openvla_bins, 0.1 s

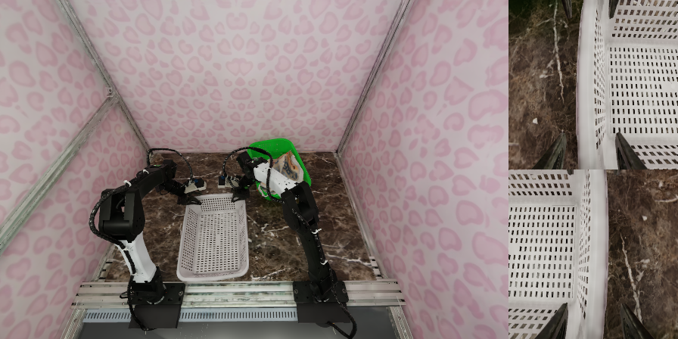R -97 122 941, -55 59 59, -9 -75 66, 50. L -253 133 931, 65 47 60, 8 75 -66, 48. Camera 904, 0 -63 -78

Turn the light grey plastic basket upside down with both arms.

127 130 130 128 128 128 129 129 130 129 128 128 128 129
